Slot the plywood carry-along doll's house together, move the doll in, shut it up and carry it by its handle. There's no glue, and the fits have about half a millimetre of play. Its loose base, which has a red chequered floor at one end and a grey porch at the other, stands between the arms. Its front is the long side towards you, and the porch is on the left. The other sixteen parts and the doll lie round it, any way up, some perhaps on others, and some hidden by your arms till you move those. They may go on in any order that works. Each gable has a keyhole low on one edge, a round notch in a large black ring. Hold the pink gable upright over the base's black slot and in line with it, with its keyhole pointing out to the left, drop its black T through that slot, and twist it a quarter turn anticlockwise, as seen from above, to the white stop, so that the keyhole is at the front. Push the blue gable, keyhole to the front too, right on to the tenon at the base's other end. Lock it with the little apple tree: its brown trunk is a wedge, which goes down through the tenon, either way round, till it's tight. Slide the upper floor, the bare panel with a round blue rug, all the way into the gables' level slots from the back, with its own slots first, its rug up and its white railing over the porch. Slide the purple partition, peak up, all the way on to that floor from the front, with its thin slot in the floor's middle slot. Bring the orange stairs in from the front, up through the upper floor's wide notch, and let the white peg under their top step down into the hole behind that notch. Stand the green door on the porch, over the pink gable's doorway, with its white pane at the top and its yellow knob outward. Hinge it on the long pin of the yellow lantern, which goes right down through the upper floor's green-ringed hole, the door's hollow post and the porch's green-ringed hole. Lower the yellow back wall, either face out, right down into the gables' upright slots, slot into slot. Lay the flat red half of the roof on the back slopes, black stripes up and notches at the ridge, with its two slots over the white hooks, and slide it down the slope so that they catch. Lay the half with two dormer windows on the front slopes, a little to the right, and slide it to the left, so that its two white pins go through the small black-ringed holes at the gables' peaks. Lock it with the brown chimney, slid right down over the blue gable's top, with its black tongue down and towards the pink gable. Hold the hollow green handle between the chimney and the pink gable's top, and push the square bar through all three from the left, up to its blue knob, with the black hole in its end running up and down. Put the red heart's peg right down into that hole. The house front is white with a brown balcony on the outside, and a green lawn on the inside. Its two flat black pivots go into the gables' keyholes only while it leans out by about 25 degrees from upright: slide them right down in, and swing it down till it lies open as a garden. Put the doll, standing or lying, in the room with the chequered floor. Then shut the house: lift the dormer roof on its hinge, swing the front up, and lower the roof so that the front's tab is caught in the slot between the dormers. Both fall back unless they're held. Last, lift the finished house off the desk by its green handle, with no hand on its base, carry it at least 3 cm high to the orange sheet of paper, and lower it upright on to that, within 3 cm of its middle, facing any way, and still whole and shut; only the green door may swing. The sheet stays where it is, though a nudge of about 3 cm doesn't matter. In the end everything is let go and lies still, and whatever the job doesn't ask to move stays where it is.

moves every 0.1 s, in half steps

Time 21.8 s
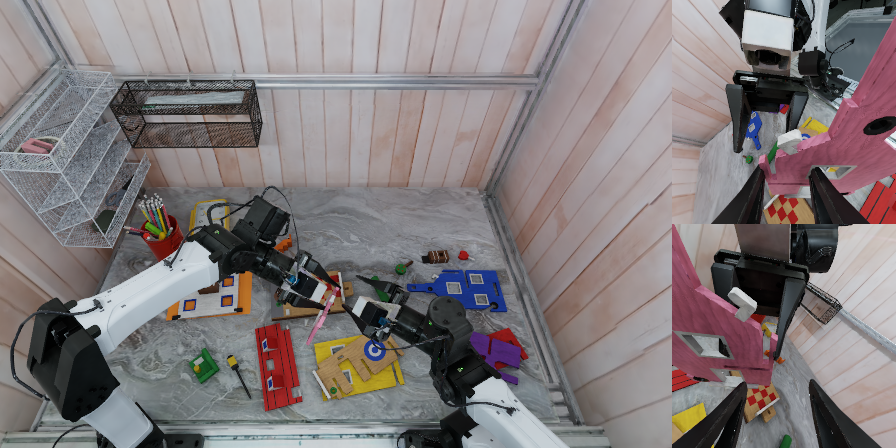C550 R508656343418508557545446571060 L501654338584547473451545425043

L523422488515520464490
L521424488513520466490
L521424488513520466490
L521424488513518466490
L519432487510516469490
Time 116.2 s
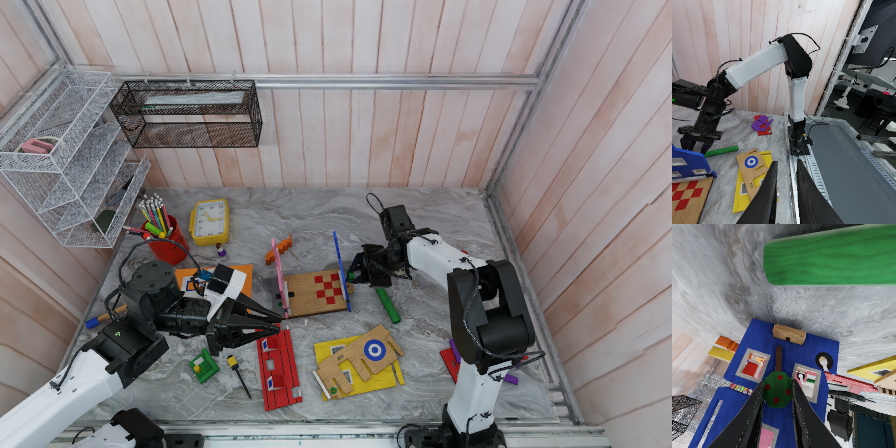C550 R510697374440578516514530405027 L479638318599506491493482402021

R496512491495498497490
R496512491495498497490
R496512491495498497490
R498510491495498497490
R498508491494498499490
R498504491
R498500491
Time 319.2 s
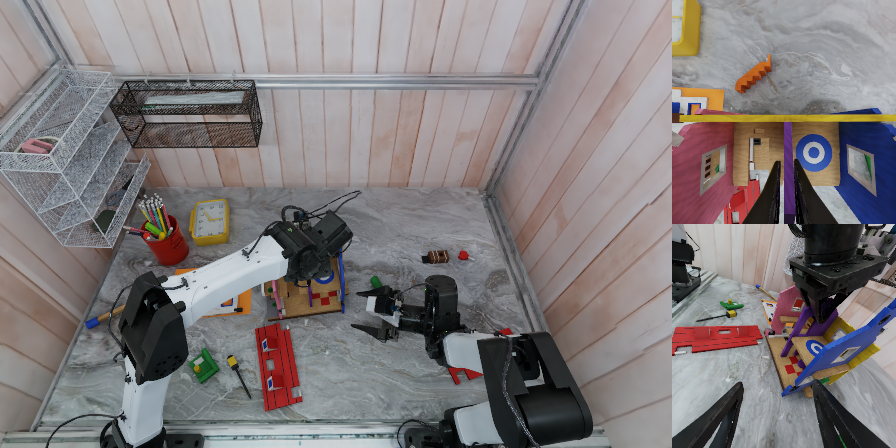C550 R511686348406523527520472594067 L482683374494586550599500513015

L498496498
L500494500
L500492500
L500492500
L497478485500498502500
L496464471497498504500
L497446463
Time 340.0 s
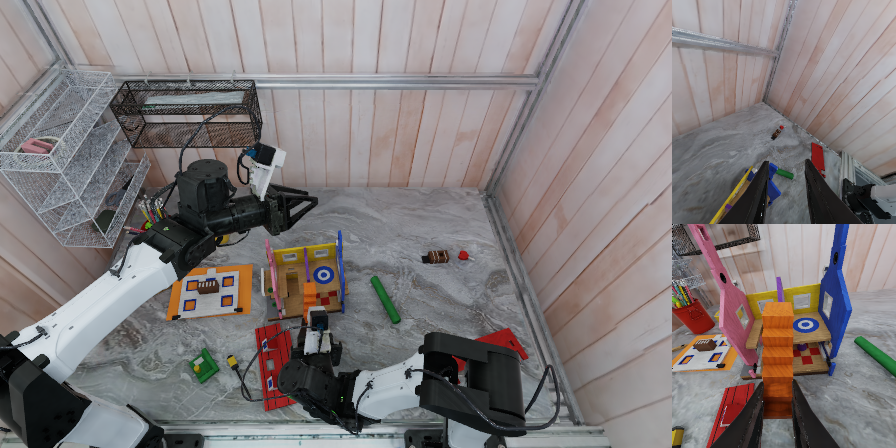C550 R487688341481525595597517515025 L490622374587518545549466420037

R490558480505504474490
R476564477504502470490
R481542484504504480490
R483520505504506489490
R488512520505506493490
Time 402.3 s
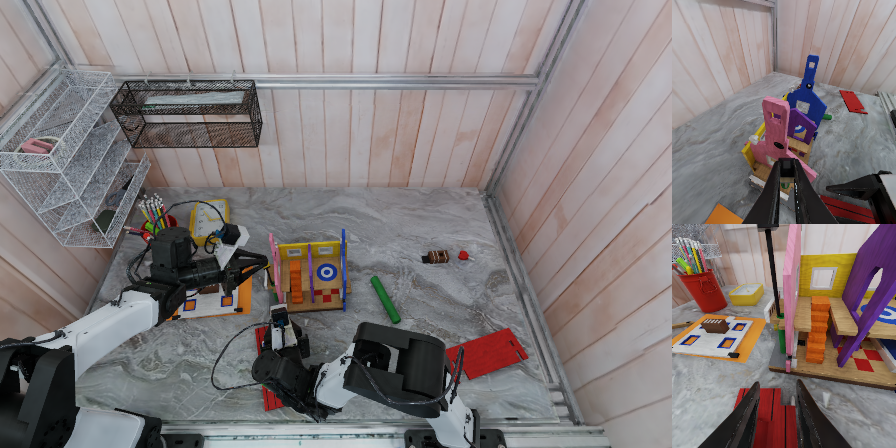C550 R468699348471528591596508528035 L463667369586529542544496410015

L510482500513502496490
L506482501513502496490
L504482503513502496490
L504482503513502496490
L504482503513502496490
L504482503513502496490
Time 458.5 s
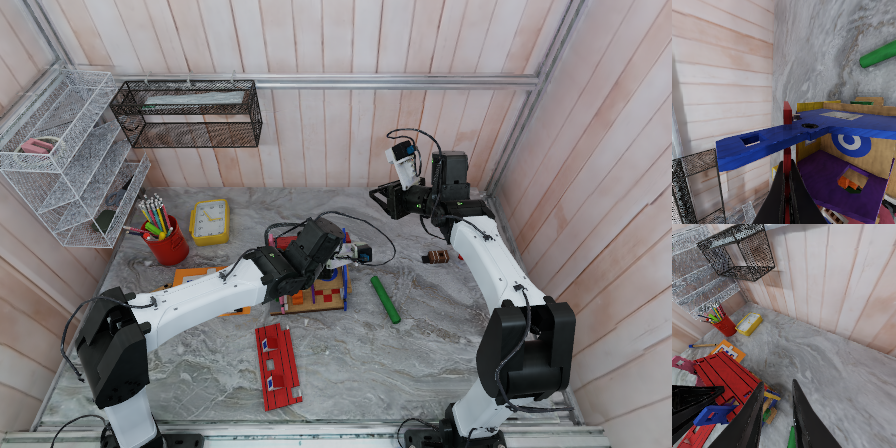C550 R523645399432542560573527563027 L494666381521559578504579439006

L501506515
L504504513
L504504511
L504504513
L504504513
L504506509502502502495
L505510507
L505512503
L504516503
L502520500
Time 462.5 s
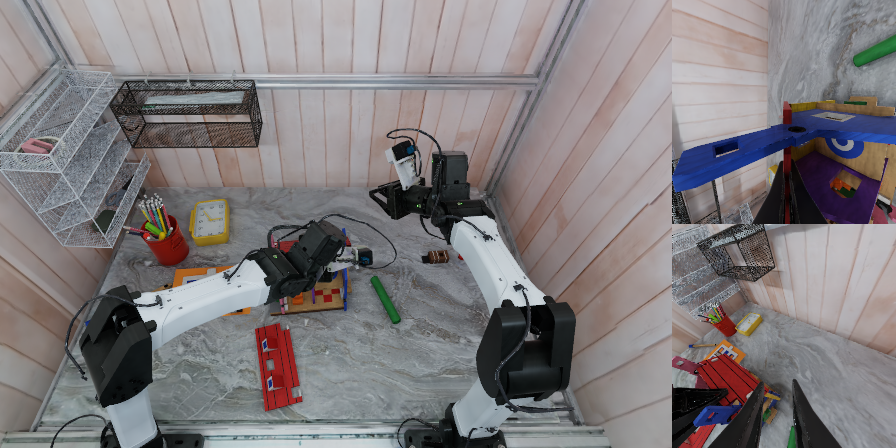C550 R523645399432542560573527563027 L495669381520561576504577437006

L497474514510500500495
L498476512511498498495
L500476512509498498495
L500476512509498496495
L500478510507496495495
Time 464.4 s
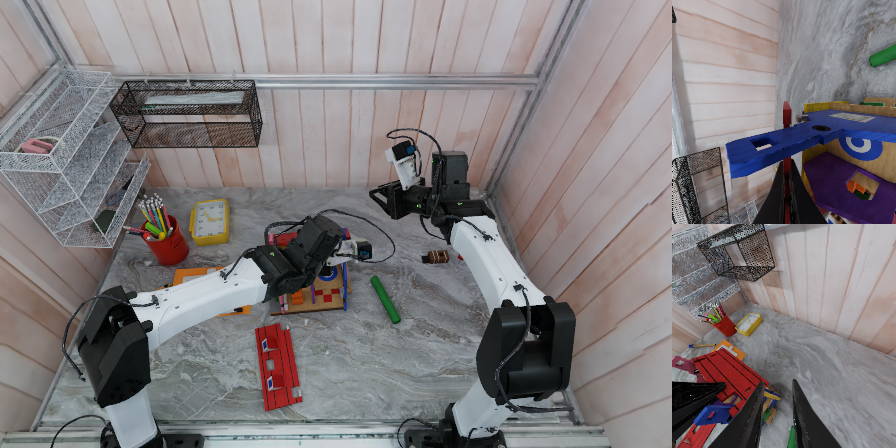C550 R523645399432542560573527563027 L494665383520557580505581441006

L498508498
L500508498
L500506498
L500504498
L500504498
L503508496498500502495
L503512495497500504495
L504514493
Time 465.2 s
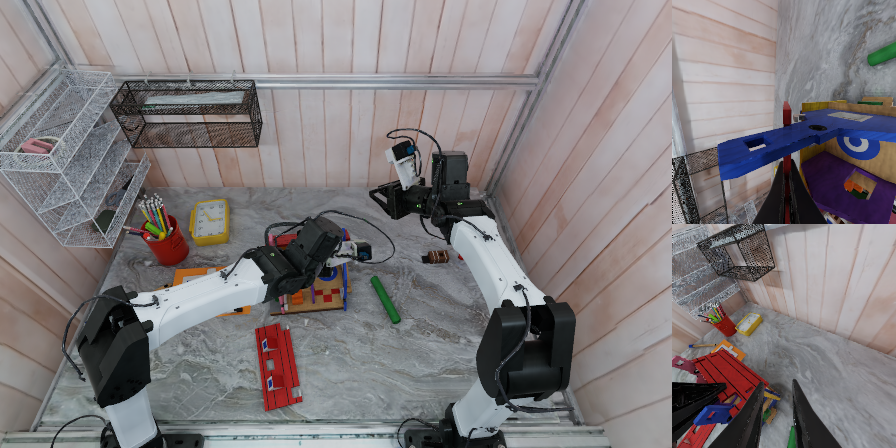C550 R523645399432542560573527563027 L494666383520558579505580440006

L504516491
L504518491
L502520490498500502495
L502520490
L502520488496500501495
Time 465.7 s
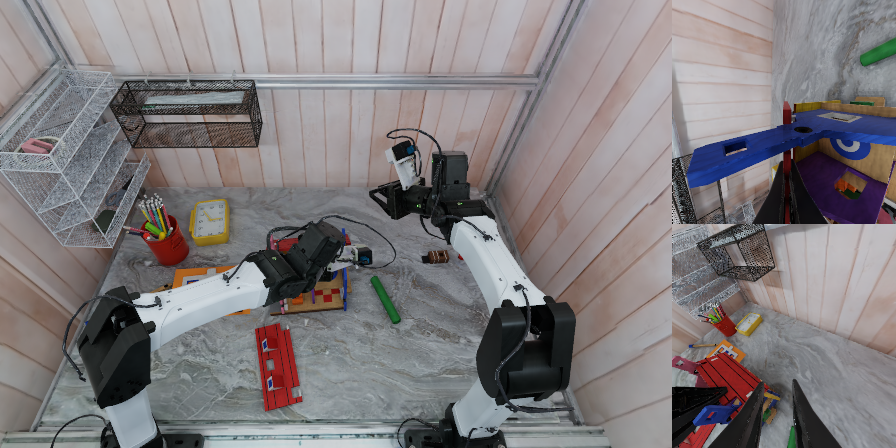C550 R523645399432542560573527563027 L495669381520559578504579439006

L502516488
L502510492498500502495
L501510494
L501510494
L501508494
L501510494
L501508494
L501508494
L501508494
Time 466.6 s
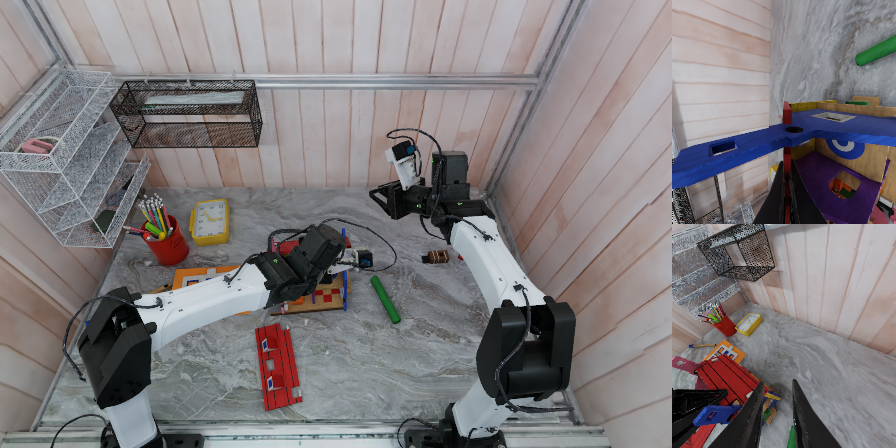C550 R523645399432542560573527563027 L495669380520559578504579439006

L501508494
L501508496
L501508496
L501508496
L501508496
L499508496
L498508498
L498508498
L498508498
L498506498
L498506498
L498506498
L498506498
L498508502
L499510504
L498512508
L498514510
L495516513
L495518515
L495518513
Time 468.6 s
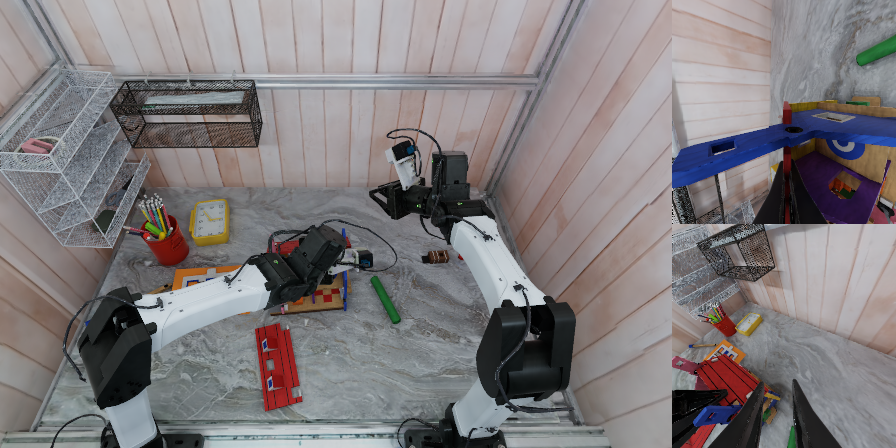C550 R523645399432542560573527563027 L495669380520559579504580440006

L498518510
L500518510
L498518510
L498518510
L500518508
L500516508
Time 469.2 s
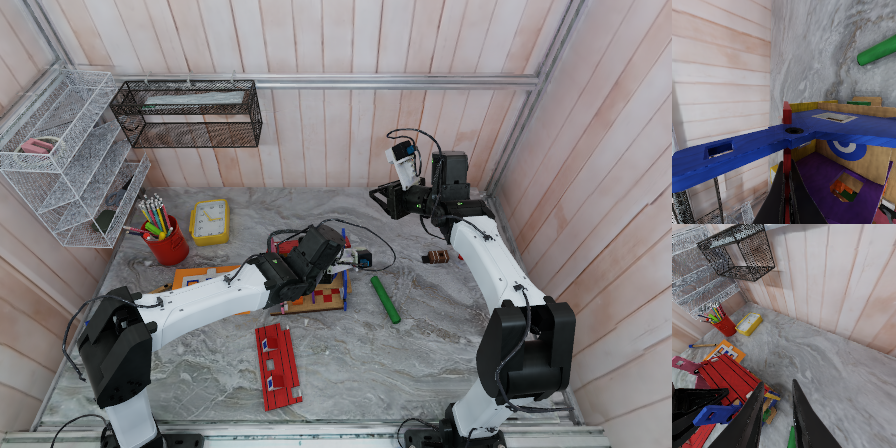C550 R523645399432542560573527563027 L494670381520559578504579439006

L501514506
L501512504
L502510502
L500508498
L500508498
L500508498
L500508498
L500506498
L500506498
L500506498
L500506498
L498506500
L498506500
L498506500
L500506498
L500502500
L500496502500500500495
L500496502502500500514
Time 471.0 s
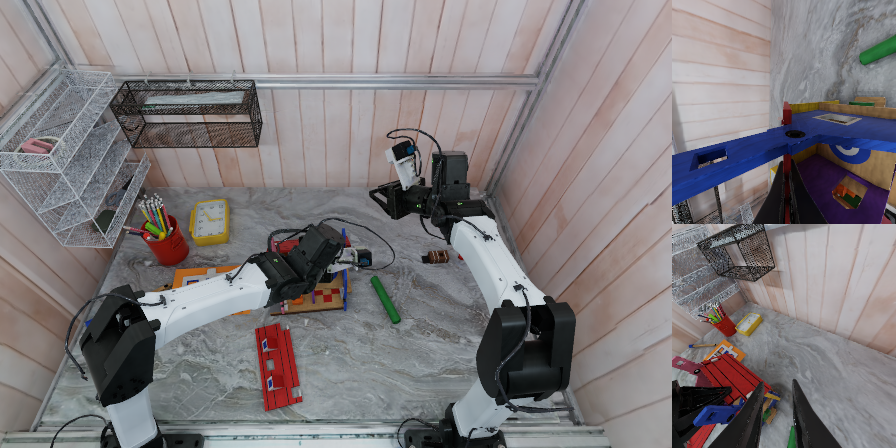C550 R523645399432542560573527563027 L494671382520559578504579439006

L498494500502500498510
L498494500502500498507
L496484501
L496484501
L496484501
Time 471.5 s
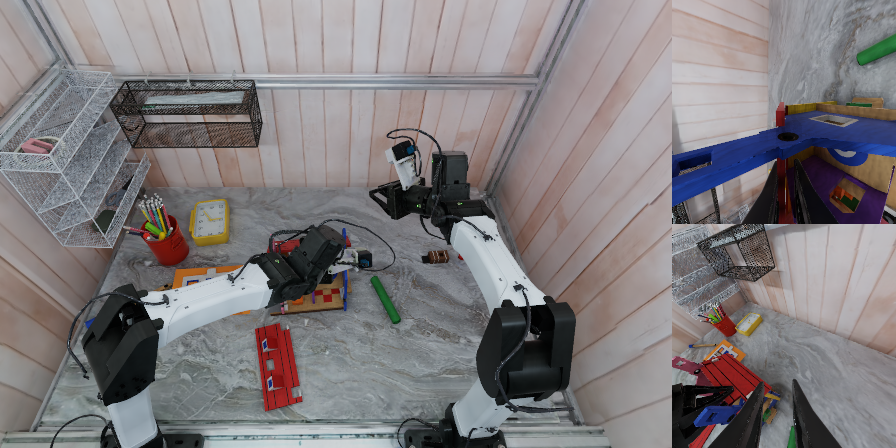C550 R523645399432542560573527563027 L495672382520559578504579439016

L496484499
L496486499
L496484499
L496486499
L496486499
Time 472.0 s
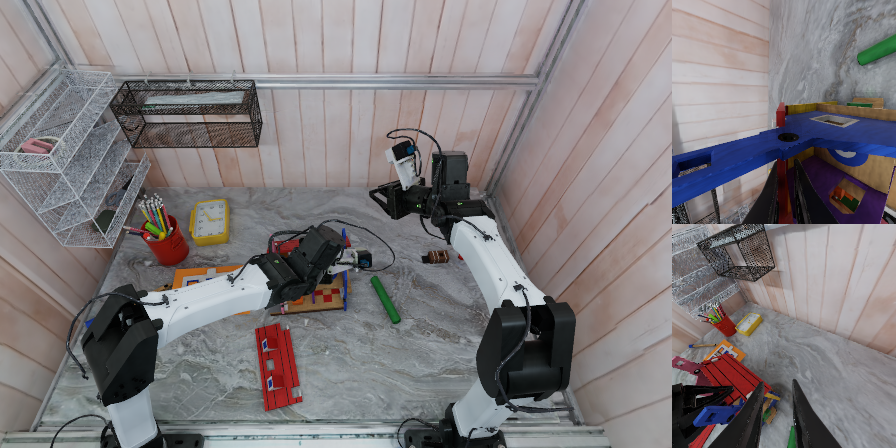C550 R523645399432542560573527563027 L495672382520559578504579439016

L498486500
L498486500
L498486502
L498488502
L500488502
L500488502
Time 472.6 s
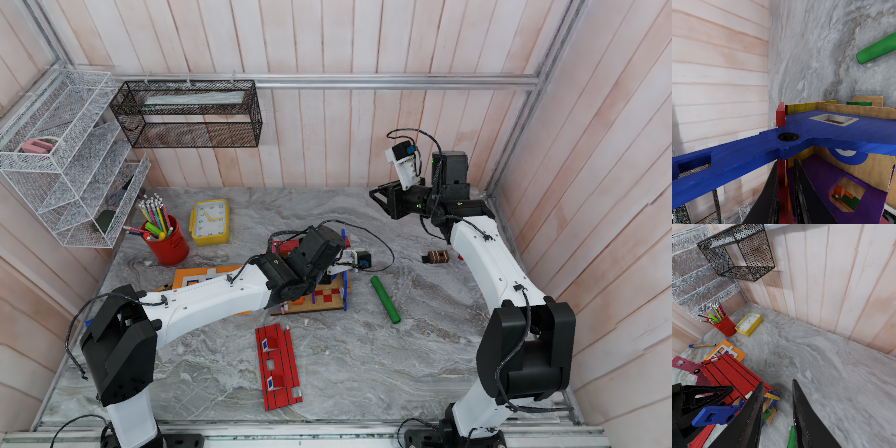C550 R523645399432542560573527563027 L494672382520559578503579439015

L500488502
L500488502
L502490502
L503490505
L503490505
L504492503
L504492503
L504492503
L504492503
L504492503
L504492503
L504492503
L499484485500498498500
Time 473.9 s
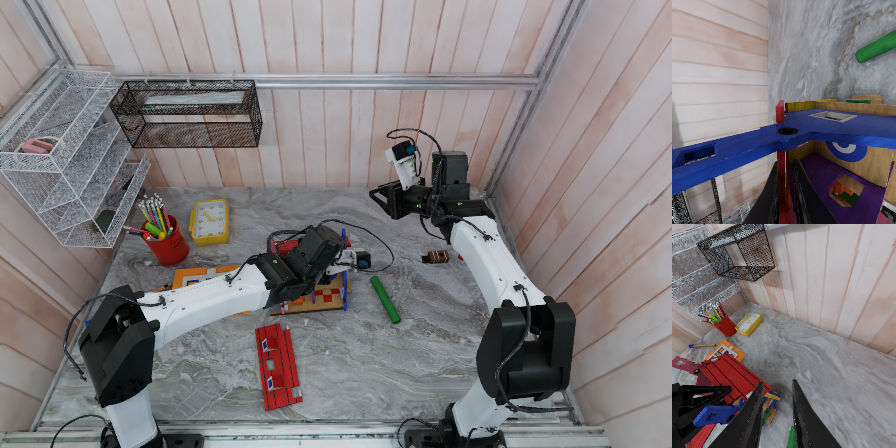C550 R523645399432542560573527563027 L494671381520560578503579439015

L494478468500498500500
L491470462
L490472459
L487494471
L483512482495496507500
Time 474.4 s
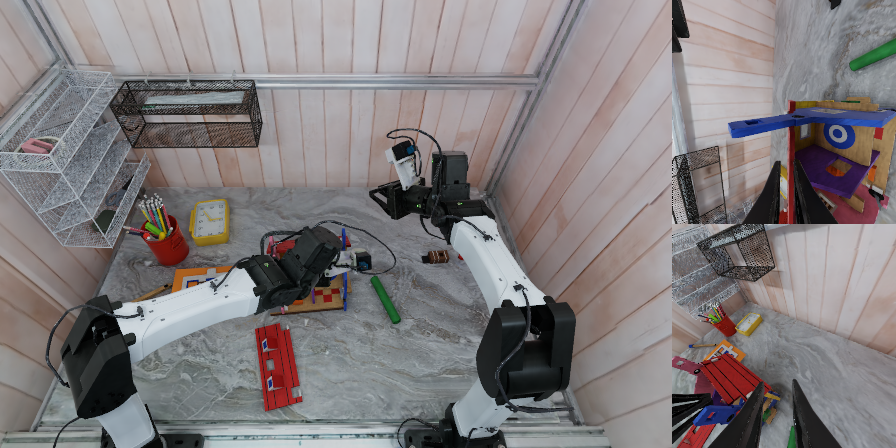C550 R523645399432542560573527563027 L494664376523558578505580440015

L471520470486496509500
L461520451478494510500
L445524436468494508527
L437532426462492505527
L435546426460492506514
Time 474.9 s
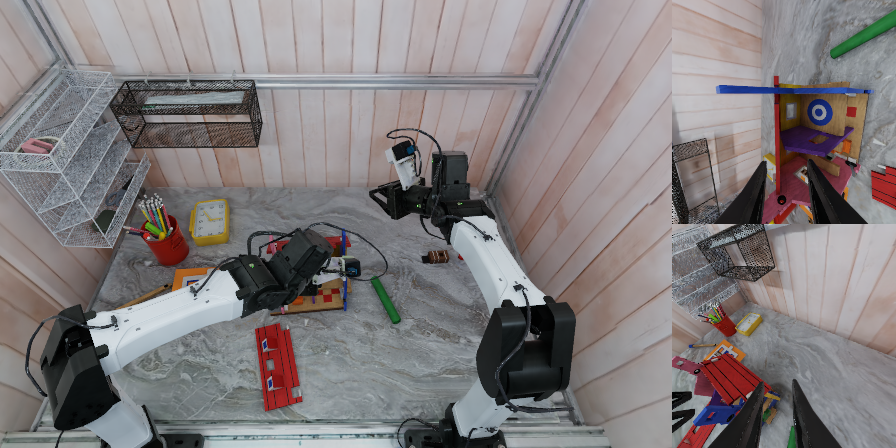C550 R523645399432542560573527563027 L487664367520567571505572431041

L433560426455492510500
L431566425453490509500
L434564432455490510500
L432564431455488510500
L432564431453486509500
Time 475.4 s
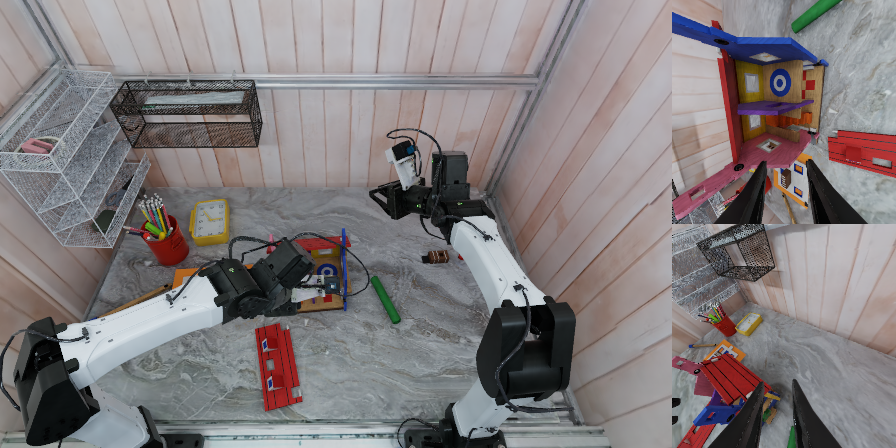C550 R523645399432542560573527563027 L476672355515582555507555417041

L444556442459488510500
L446560442455488510500
L447564440451486511500
L445572438445486511500
L449574439441484511500
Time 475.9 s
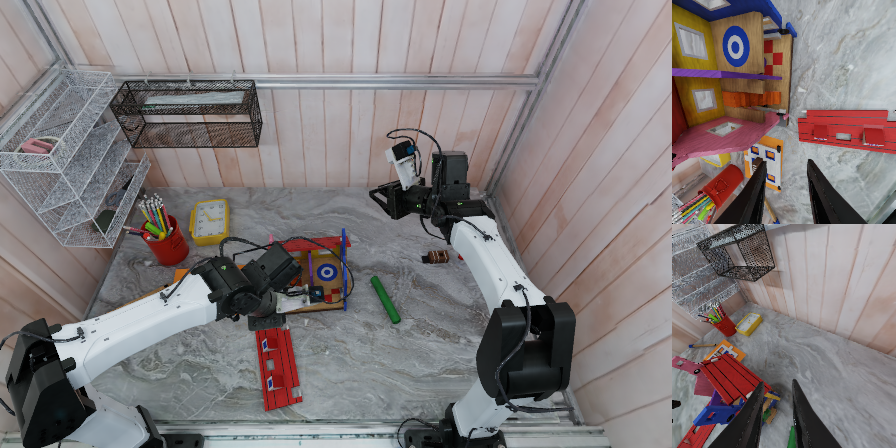C550 R523645399432542560573527563027 L467680347510593535513534407041

L459576447439484510500
L469584451439486510500
L479570461451490511500
L484560466462492509500
L487552473470492506500
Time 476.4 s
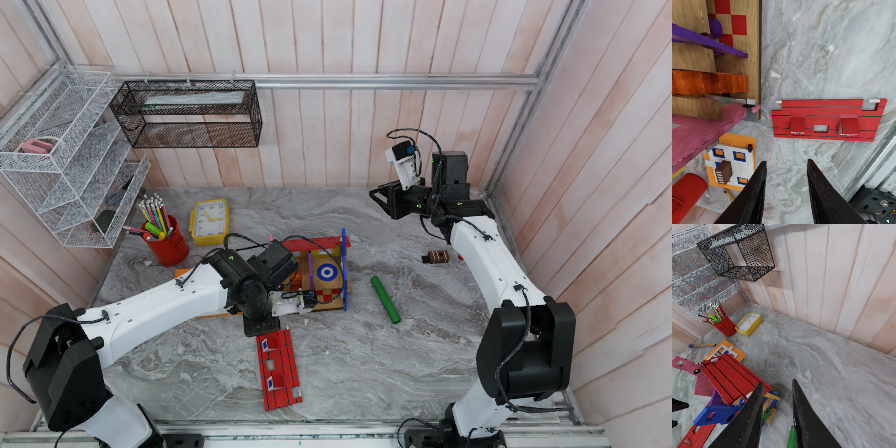C550 R523645399432542560573527563027 L463689342507599513519511402041

L486554477472492507500
L483556480472492509500
L485550483476494509500
L487546483482496509500
L485544481484496509500
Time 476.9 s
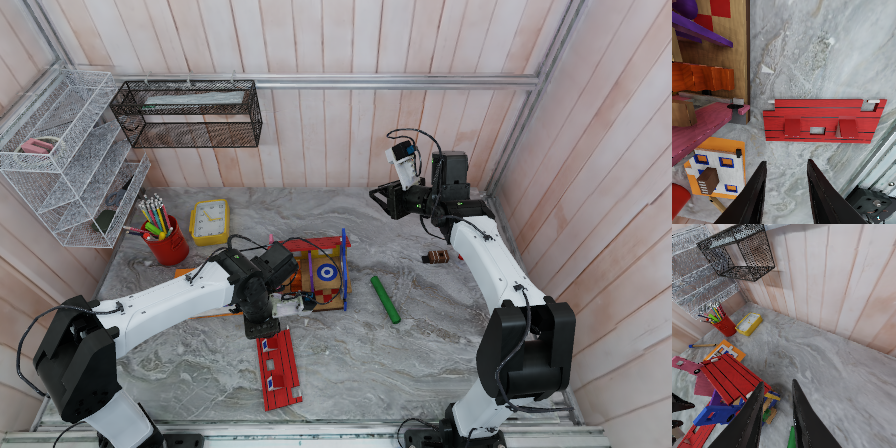C550 R523645399432542560573527563027 L462695341506600506522504402041

L483544482484496509500
L485542485484498509500
L487538485486498509500
L487534485486498509500
L487528483486498509500
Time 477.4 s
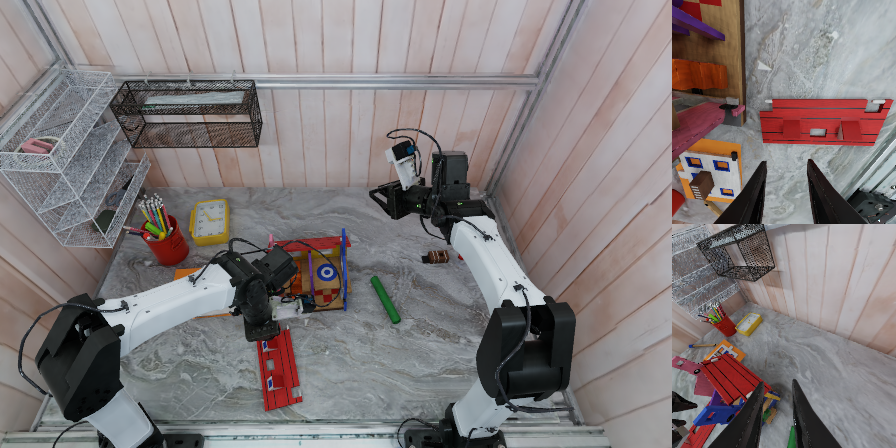C550 R523645399432542560573527563027 L462697341505600505522503403041

L487526485486498509500
L487526483486498509500
L487526483486498509500
L487522485488498508500
L490514488491498504500
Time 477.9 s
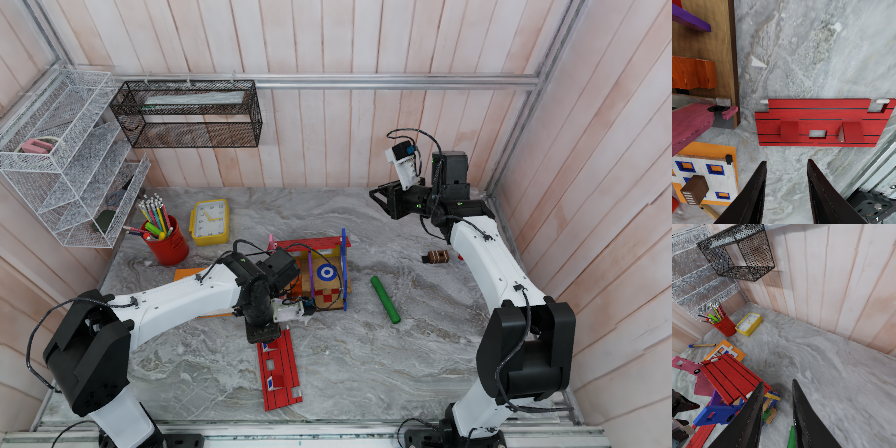C550 R523645399432542560573527563027 L462700340503600502522501403041

L491506492495498503500
L495502495
L496500497
hold
hold
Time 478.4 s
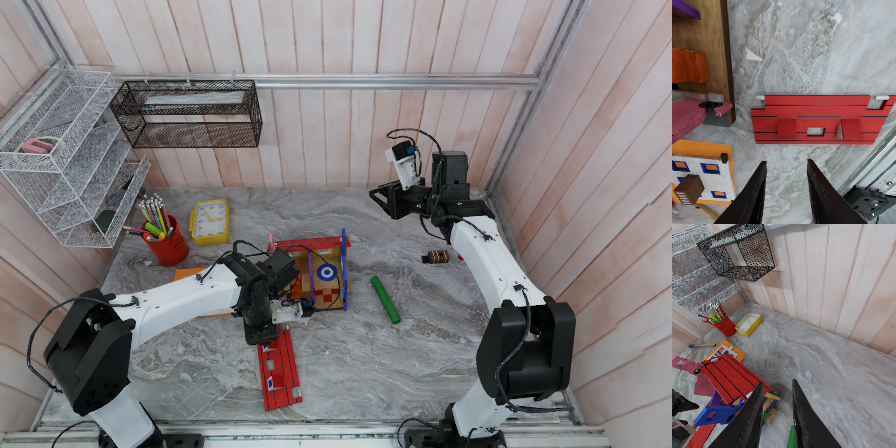C550 R523645399432542560573527563027 L460700339502600499523499403041

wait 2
L507516505503500496500
L512534511505500495500
L510546510505500495500
L512546513505500495500
L514536513505502495500
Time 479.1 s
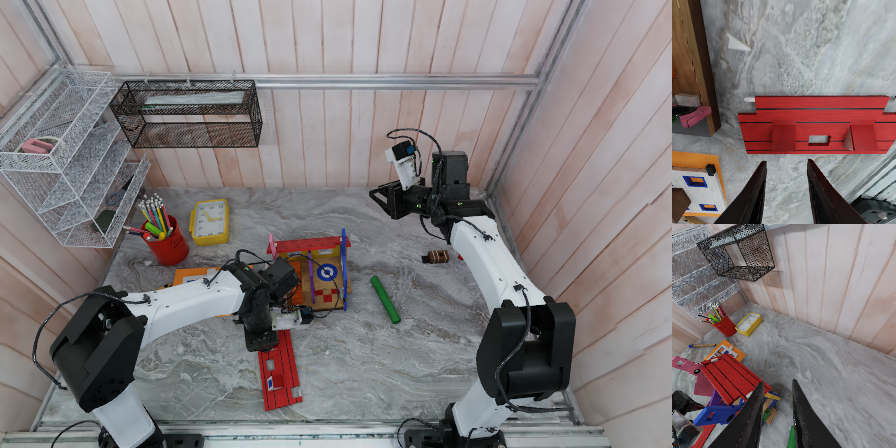C550 R523645399432542560573527563027 L459708338501600498523498403041

L513524515505502495500
L512520513505502495500
L509518508
L507518505
L507512505502500498500
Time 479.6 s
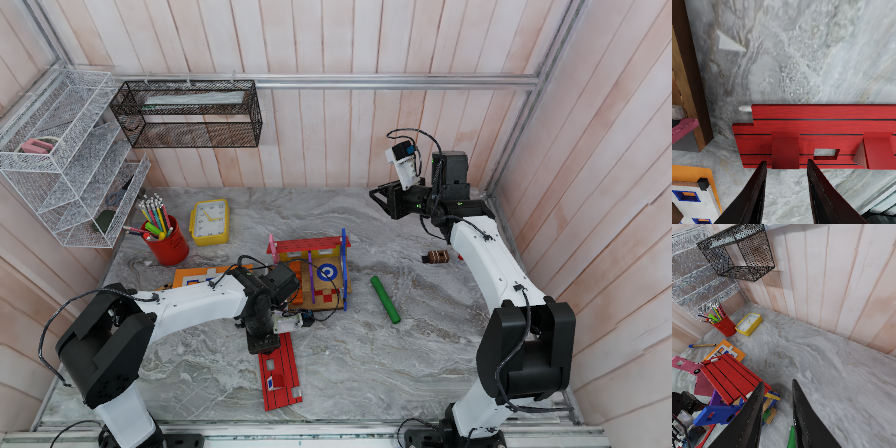C550 R523645399432542560573527563027 L460711338501600499523498403041

L505512505
L505514505
L504514503500502498500
L505510503
L507504505
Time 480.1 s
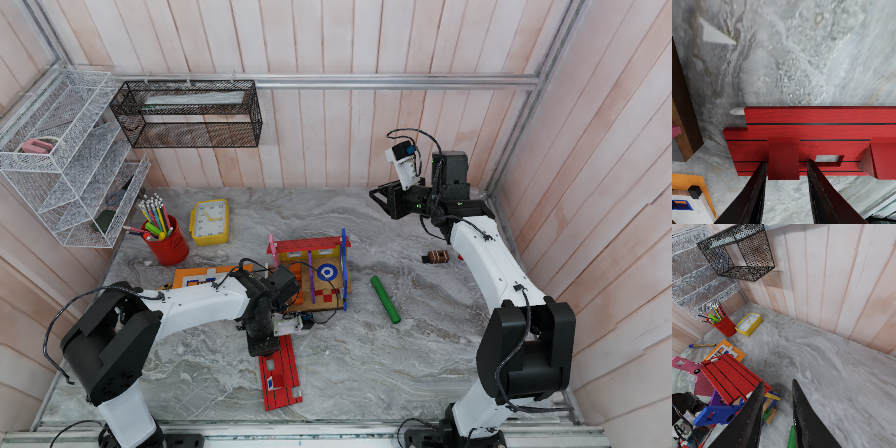C550 R523645399432542560573527563027 L459714338501600497524497403041

L507500505
L507500507
L507500507
L505500505
L503500505
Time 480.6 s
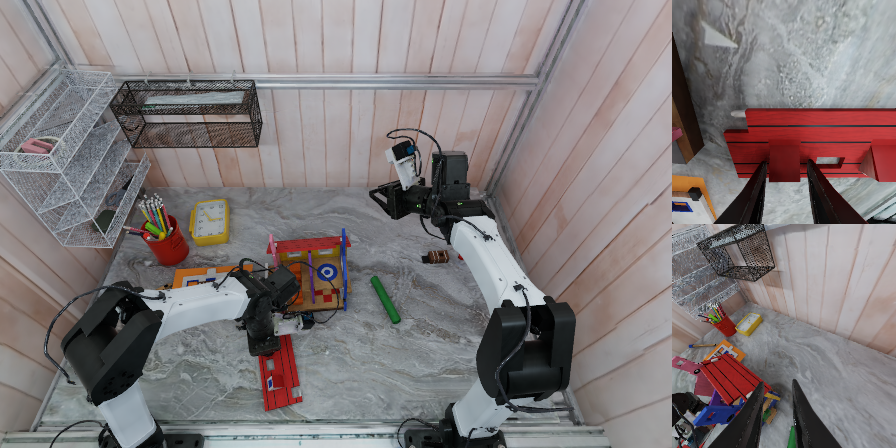C550 R523645399432542560573527563027 L460714338501600498524498403041

hold
hold
hold
hold
L500500500500500500472
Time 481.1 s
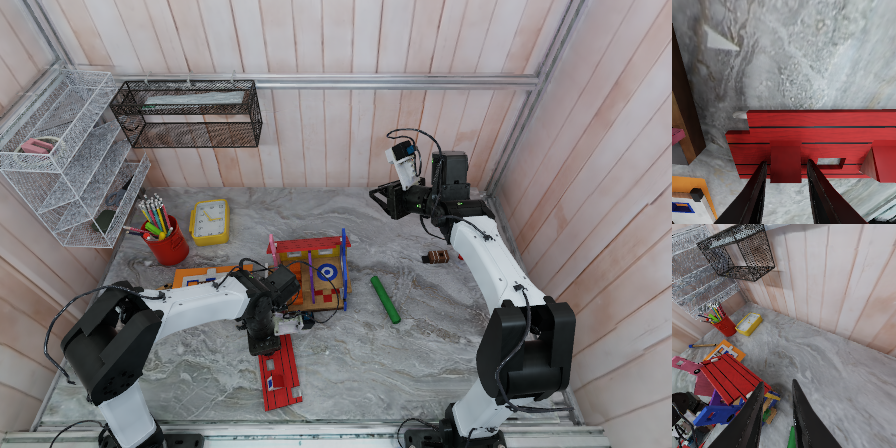C550 R523645399432542560573527563027 L460714338502600498523498403035

L500498500500500500472
L500498500500500500486
L500498500500500500489
L502498500502500500489
L502498500502500500489
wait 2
L495476495499496504490
L488454489496492507490
L486424487505478503490
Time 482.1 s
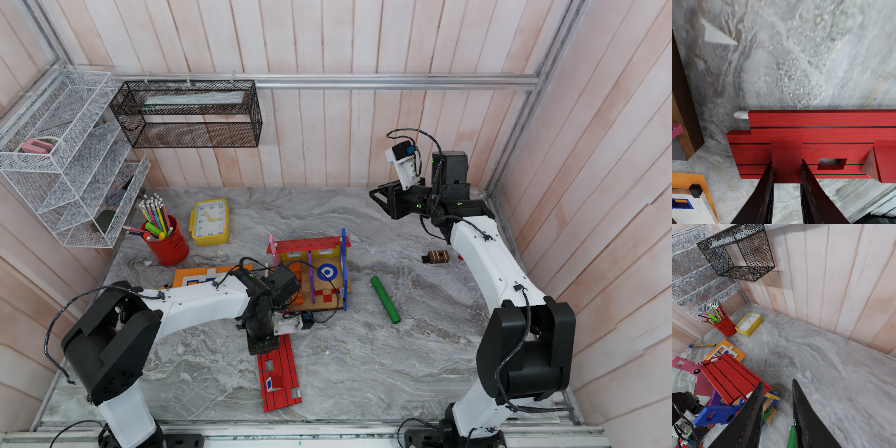C550 R523645399432542560573527563027 L459713337500600497525497403026

L484400487516466499490
L481402482525456495490
L480416478530450492490
L471446474528446491490
L461466468524444493490
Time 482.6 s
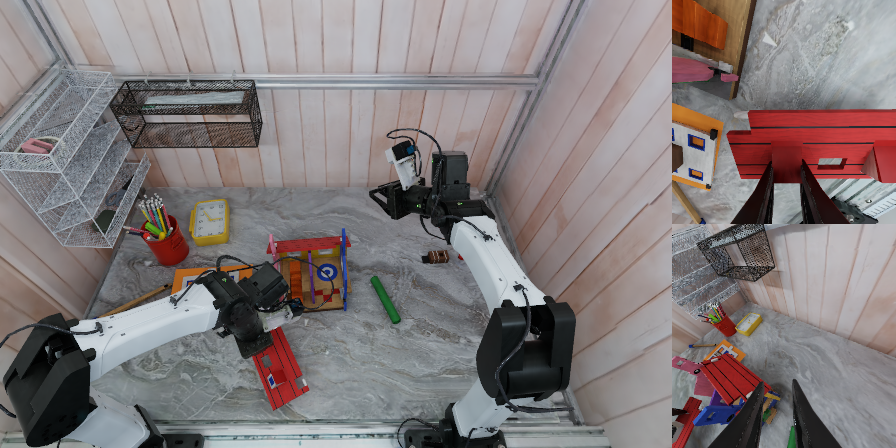C550 R523645399432542560573527563027 L457698333505599511548507412026

L465472479524442493490
L474470489525440489490
L482468500527438487490
L486466507527438487490
L497462518529438485490
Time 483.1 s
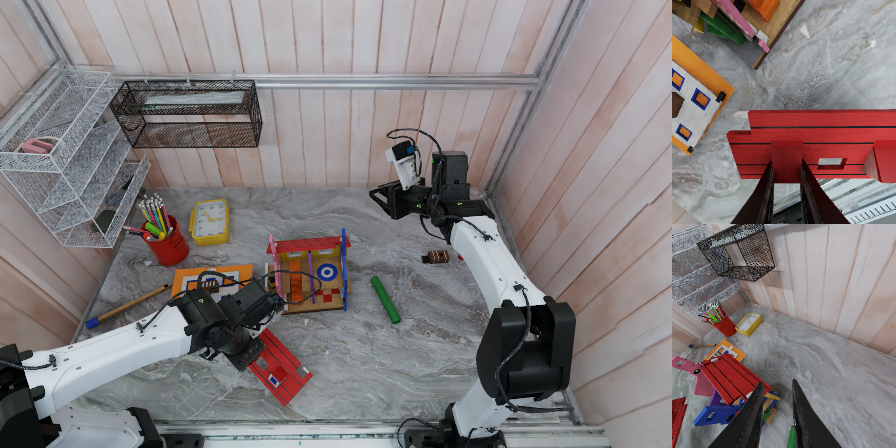C550 R523645399432542560573527563027 L453693330505597524574512434026

L503458525529440485490
L511452535529440485490
L522442545532440484490
L538430556534440482490
L543432560532440482490
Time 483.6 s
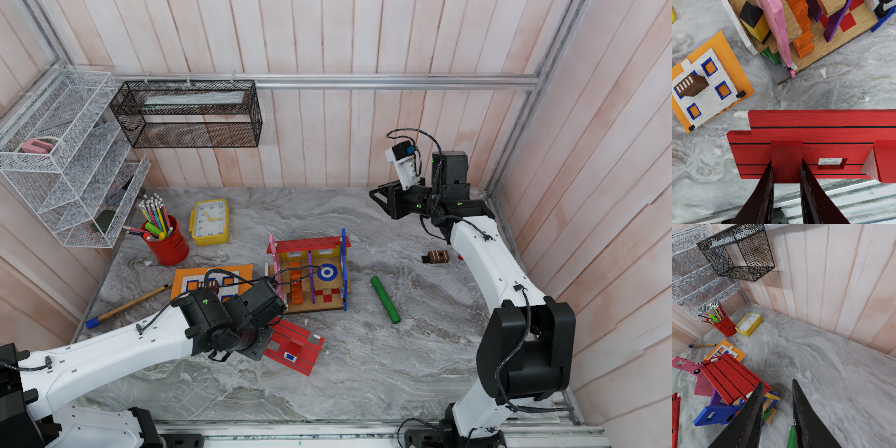C550 R523645399432542560573527563027 L456687334503593536590513459026

L549436561532442484490
L551438563532444484490
L539450552527456489490
L541454553527458487490
L542458553527462487490
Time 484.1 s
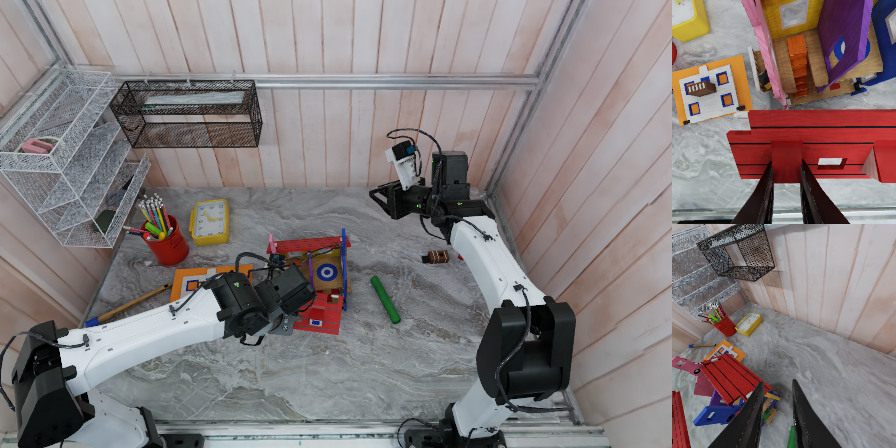C550 R523645399432542560573527563027 L468679343499588548599507489026

L546458554527466487490
L541466553525470489490
L531472551522476490490
L523476547522480492490
L520476545520484494490
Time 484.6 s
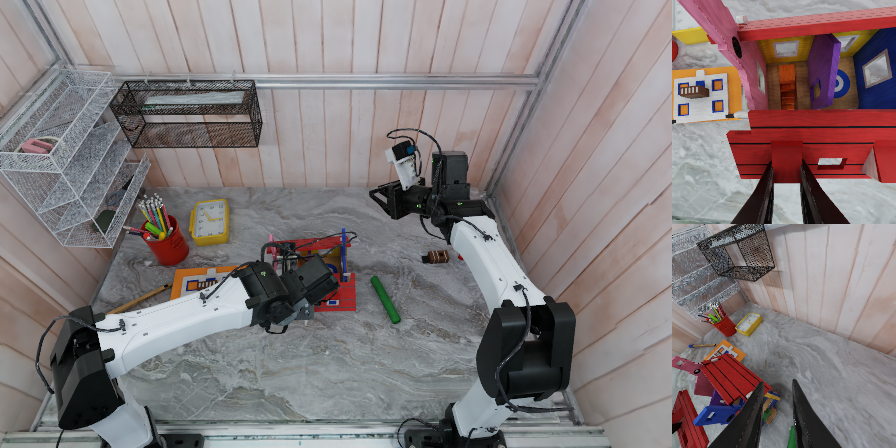C550 R523645399432542560573527563027 L476678350497585553600503502026

L520474541520486494490
L517474536520488494490
L509478534517490495490
L504482533515492497490
L501484535515494499490
